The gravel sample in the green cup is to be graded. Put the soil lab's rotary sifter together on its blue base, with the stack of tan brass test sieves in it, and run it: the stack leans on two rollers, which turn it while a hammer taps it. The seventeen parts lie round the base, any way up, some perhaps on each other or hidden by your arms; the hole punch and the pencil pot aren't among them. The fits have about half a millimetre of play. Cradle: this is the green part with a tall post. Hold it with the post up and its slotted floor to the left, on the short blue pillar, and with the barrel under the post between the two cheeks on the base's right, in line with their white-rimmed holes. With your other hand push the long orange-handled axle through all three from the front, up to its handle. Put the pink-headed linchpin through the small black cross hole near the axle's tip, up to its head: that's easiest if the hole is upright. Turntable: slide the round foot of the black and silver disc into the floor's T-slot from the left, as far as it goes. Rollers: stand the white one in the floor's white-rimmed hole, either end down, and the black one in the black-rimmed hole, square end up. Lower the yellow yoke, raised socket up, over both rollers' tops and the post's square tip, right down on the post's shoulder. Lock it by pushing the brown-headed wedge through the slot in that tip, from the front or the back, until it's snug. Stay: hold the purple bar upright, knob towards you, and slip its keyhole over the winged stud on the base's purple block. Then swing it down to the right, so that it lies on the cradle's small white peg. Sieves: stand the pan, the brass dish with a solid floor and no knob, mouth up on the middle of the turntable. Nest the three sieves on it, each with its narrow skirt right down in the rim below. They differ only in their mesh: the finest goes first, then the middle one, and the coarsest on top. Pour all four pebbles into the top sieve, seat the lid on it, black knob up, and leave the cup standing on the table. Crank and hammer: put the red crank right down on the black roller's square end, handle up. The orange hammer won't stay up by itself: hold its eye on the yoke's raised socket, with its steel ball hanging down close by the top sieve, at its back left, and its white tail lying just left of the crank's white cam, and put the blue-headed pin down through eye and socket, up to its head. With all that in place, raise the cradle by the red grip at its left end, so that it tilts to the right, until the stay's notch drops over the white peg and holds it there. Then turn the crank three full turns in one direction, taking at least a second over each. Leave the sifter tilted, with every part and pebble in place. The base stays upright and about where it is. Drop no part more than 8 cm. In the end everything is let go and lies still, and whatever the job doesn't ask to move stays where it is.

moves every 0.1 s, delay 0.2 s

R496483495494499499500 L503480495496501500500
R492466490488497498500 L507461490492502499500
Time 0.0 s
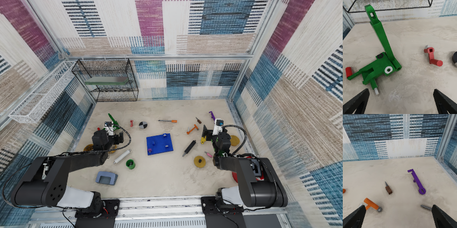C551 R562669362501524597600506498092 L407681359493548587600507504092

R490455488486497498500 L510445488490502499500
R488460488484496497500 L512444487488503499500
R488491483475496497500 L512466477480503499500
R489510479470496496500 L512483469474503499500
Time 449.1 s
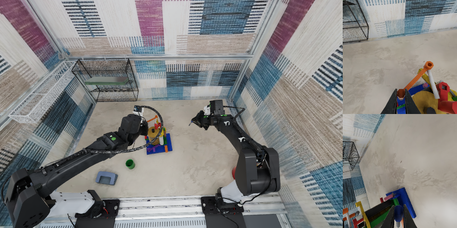C551 R530661366444567549564573473011 L462644353517551584598499482010

R459448502533475504490
R460447501534475504490
R460447500534475504490
R460447499534475504490
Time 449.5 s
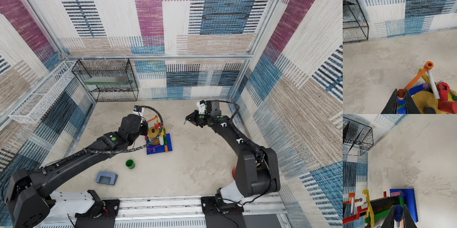C551 R521656367434557550566575502011 L462644353517551584598499482010

R460448498534476504490
R460449498534476504490
R460451498534476504490
R460453497534476505490
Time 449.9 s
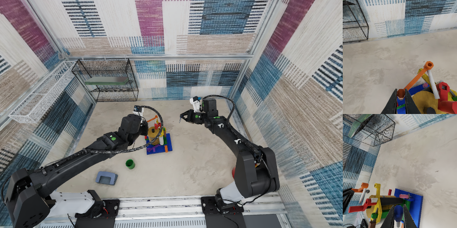C551 R511648366423544547562570535011 L462644353517551584598499482010

R461453498534477505490
R461451498535477505490
R461448498536477506490
R461446498536477506490
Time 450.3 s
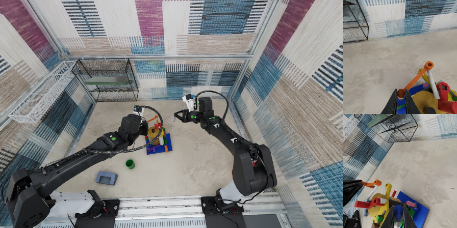C551 R502644366415535540553561559011 L462644353517551584598499482010

R462447496536478506490
R463448495536478506490
R464450493535479507490
R464452493534479507490
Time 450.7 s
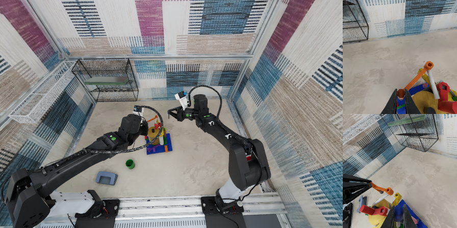C551 R492638366408524532540544580011 L462644353517551584598499482010

R465453492535479507490
R465453492535479508490
R471462491530483507490
R478470491524486506490
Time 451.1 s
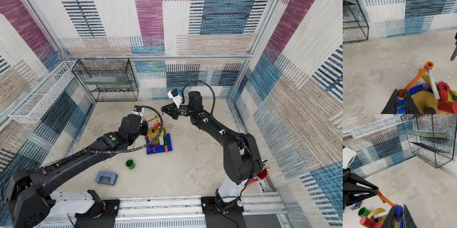C551 R484633367404516523527527593011 L462644353517551584598499482010

R484477491519489505490
R486479492516490505490
R486480493515491505490
R486480492514491505490
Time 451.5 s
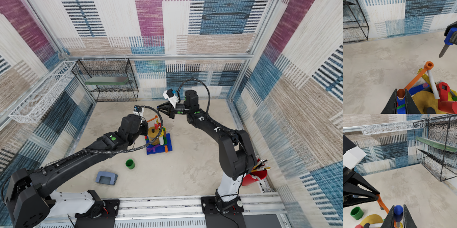C551 R480632366402512516518513597011 L462644353517551584598499482010

R487479492513492505490
R489478493512492505490
R491477493511493505490
R491477493510494505490
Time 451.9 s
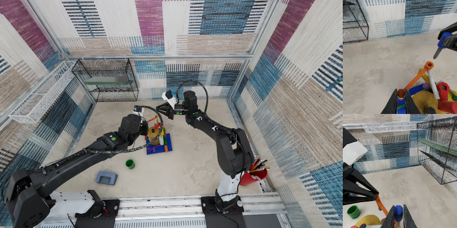C551 R478633366402510514515508598011 L462644353517551584598499482010

R492477493509494504490
R492478493508494504490
R493480494507495503490
R495486496505497502490
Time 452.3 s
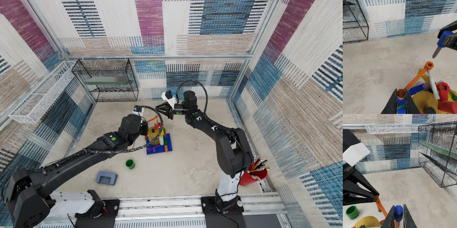C551 R477631365401508512512504599011 L462644353517551584598499482010

R498494498502498501490
hold
hold
hold
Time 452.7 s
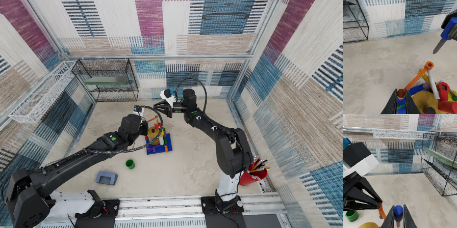C551 R476627364400505508508500600011 L462644353517551584598499482010

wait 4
L499503500500499500490
L499506501500498500490
L499509501500497500490
L498512501500496500490
L496517501500494501490
L495520500499494501490
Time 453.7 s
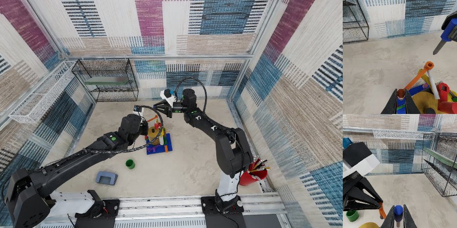C551 R475627364400505508508500600011 L462644353516551585598498482010

L495520499498494502490
L496517497498492501490
L497514496499490501490
L500512494499490501490
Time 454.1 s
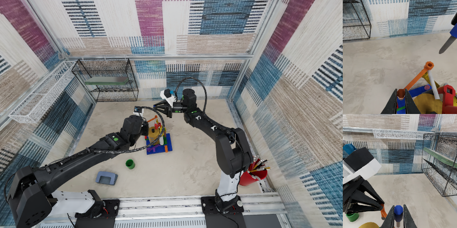C551 R475627364400505508508500600011 L461646354512551585599498487010

L500511495499490502490
L499508496499492502490
L497505498499493502490
L495503499499495501490
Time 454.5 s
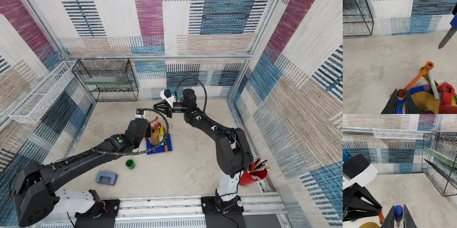C551 R475627364400505508508500600011 L463649352508551586600498492010

L495503500499496501490
L495504499499497502490
L496504499499497502490
L496504500499498502490
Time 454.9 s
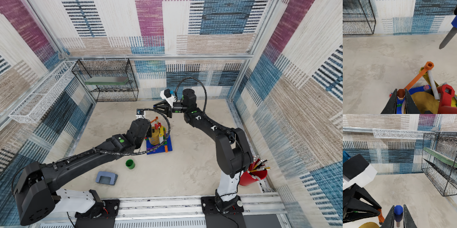C551 R475627364400505508508500600011 L463648352505551586600498495010

L497504500
L498503499
L499502500
hold
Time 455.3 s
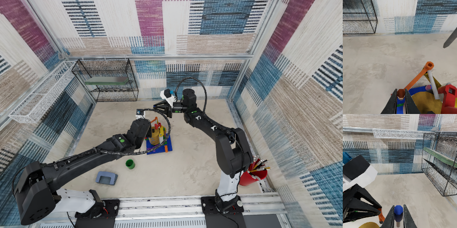C551 R475627364400505508508500600011 L462649352503552586600499497010

hold
hold
hold
hold
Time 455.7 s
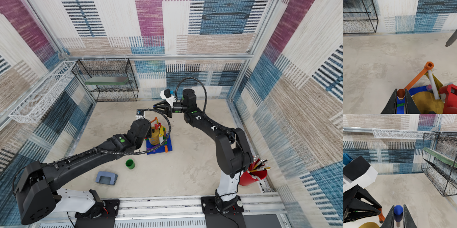C551 R475627364400505508508500600011 L462649352503552585600499497010

R500506500501500501490
R500512500502500502490
R500514500503500502490
R500517499
R500516498
R501514498
R501514498
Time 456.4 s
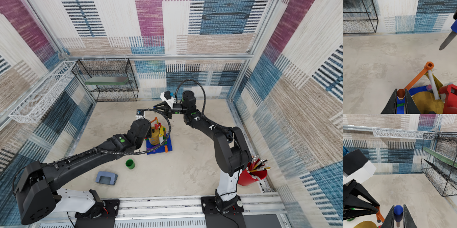C551 R475630365400504508508498600011 L462649352503552585600499497010

R501514498
R501515497
R501513497
R501510497
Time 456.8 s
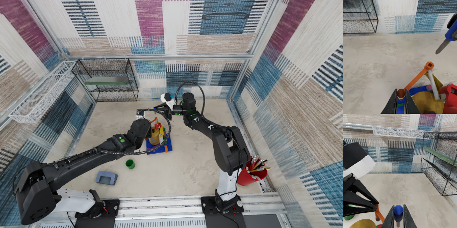C551 R475633365400503508508497600011 L462649352503552585600499497010

R501508497
R501507497
R501507497
R501506498
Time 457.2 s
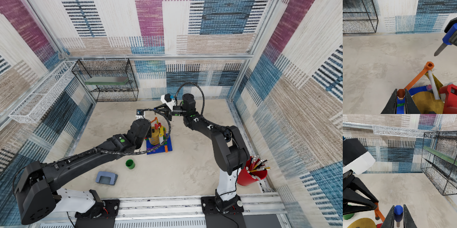C551 R475634364400503508508496600011 L462649352503552585600499497010

R500503499
hold
hold
hold
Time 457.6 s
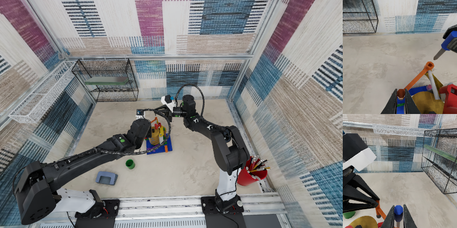C551 R475635364400503508508497600011 L462649352503552585600499497010

hold
L501499499
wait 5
L501499500
L501499500500501500490
hold
hold
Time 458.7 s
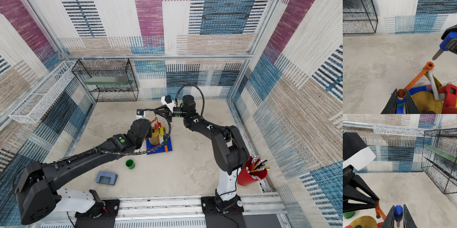C551 R475635364400503508508497600011 L463649352503552586600499497010

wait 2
R500503500498500500490
R501506500498500499490
R501508500497500498490
R501507501
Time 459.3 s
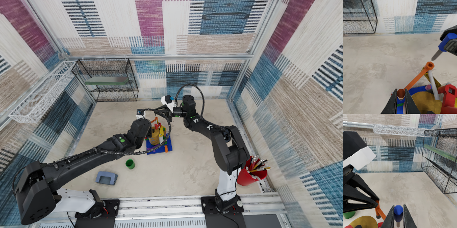C551 R475636364400503508508498600011 L463649352504552586600499497010

R501505501
R501504501
R501502501
hold
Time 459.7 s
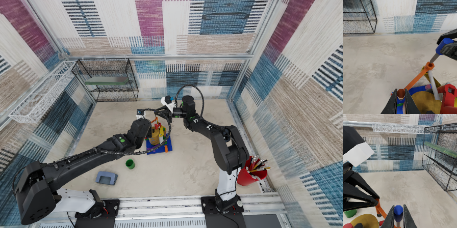C551 R475637364400505508508500600011 L463649352504552585600499496010

hold
R501503501
R502505501499501498490
R502505501
R501504500
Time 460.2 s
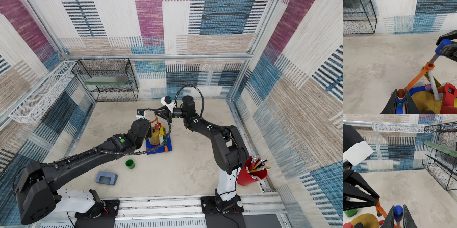C551 R475638364400505508508501600011 L463649352504552585600499496010

hold
hold
hold
hold
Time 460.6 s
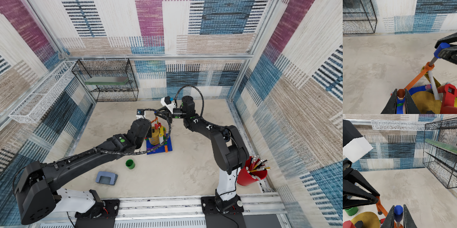C551 R476639364401507508508502600011 L463649352504552585600499496010

hold
hold
hold
R501498500
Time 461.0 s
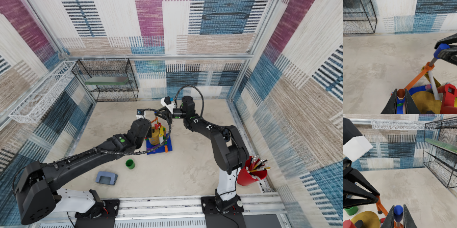C551 R476639364401507508508502600011 L463649352504552585600499496010

R501500501
R501502501
R501502501
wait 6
R500503501501500499490
R500506501
R500506501
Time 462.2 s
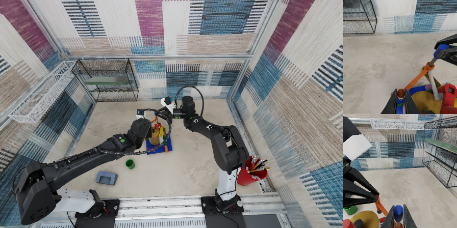C551 R476640364401507509509502600011 L463649352504552585600499496010

R500508501499500499490
R500510501
R500509501
R499511501498500498490
